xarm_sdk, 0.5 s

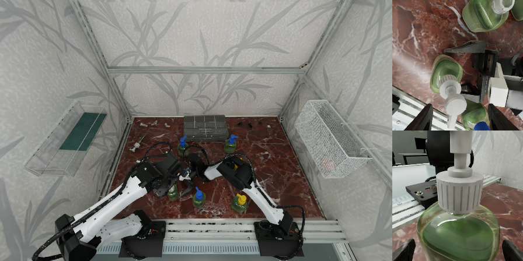R 175 178 46, -70 72 -3, 72 70 2, 90. L 165 187 166, 31 -7 -95, 69 -66 27, 57. Camera -115 56 886, 64 1 -77, 1 -100 -1
right.set_servo_cartesian([175.1, 177.9, 46.1, 145.1, -87.6, 169.1])
right.set_gripper_position(824)
left.set_servo_cartesian([165.1, 186.5, 165.6, 163.8, -8.8, 48.8])
left.set_gripper_position(525)

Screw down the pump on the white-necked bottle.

right.set_servo_cartesian([174.2, 176.0, 35.9, 181.0, -88.0, 133.3])
right.set_gripper_position(827)
left.set_servo_cartesian([165.2, 187.4, 133.4, 173.5, -9.0, 48.8])
left.set_gripper_position(529)
